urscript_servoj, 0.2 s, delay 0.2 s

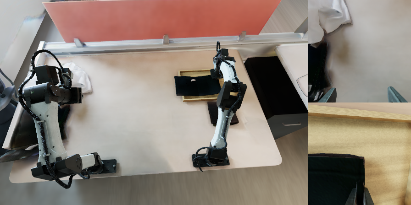R joints -13 140 126 -58 12 -17, 525 -466 62, 24 -27 -93, 1 -96 28, 9. L joints 12 77 98 -83 5 12, 279 355 311, 47 1 -88, -1 -100 -2, 65. Camera -117 10 956, 47 -3 -88, -6 -100 0
servoj([-0.2229, 2.4493, 2.1925, -1.0099, 0.2094, -0.2969]) # right
rq_move(232) # right
servoj([0.2052, 1.3441, 1.7065, -1.4434, 0.0825, 0.2010]) # left
rq_move(78) # left

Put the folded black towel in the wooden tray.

servoj([-0.3363, 2.5363, 2.3365, -0.9920, 0.1762, -0.4145]) # right
rq_move(255) # right
rq_move(75) # left
